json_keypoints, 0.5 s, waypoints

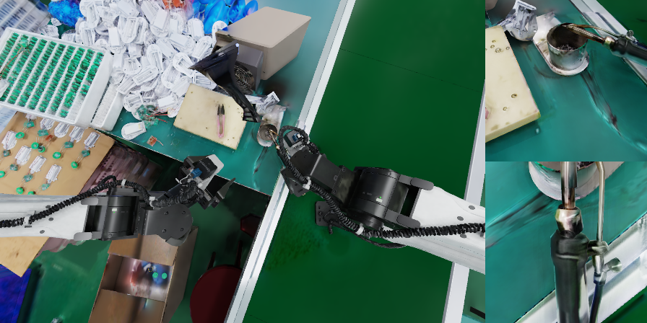R 127 -128 66, 37 23 -90, 54 -84 0, 61. L 104 66 107, 62 -62 -48, -71 -71 -1, 78. Camera 51 0 552, 17 3 -99, 5 -100 -2
{"right": {"points": [83.3, -156.2, 174.3, 105.3, -94.1, 66.3, 148.9, -162.2, 66.2]}, "left": {"points": [29.9, 140.2, 165.0, 69.5, 31.5, 106.5, 139.1, 100.7, 107.3]}}

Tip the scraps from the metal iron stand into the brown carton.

{"right": {"points": [81.9, -160.0, 204.6, 103.2, -97.9, 96.1, 147.4, -166.9, 96.2]}, "left": {"points": [30.1, 140.7, 164.5, 68.8, 30.9, 106.9, 139.8, 101.2, 107.3]}}
